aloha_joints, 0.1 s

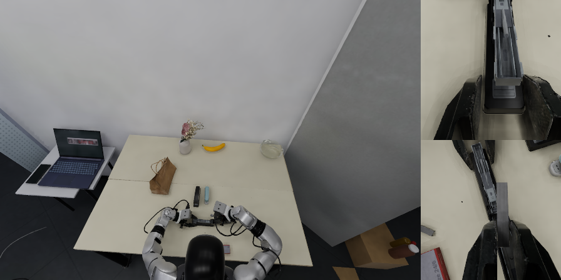R joints -68 -55 41 -18 55 70 35, 279 -49 113, 15 56 -81, 96 -29 -2, 9. L joints -41 38 -32 38 -19 -13 -75, 282 72 9, -2 -86 -50, -100 1 1, 32. Camera -59 -4 1057, 68 2 -74, 5 -100 2
[-0.722, 0.668, -0.553, 0.658, -0.331, -0.219, -1.313, 0.39, -1.180, -0.957, 0.713, -0.310, 0.956, 1.214, 0.619, 0.11]

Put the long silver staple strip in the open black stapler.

[-0.722, 0.668, -0.553, 0.658, -0.331, -0.219, -1.313, 0.00, -1.259, -0.843, 0.827, -0.228, 0.856, 1.131, 0.691, 0.00]
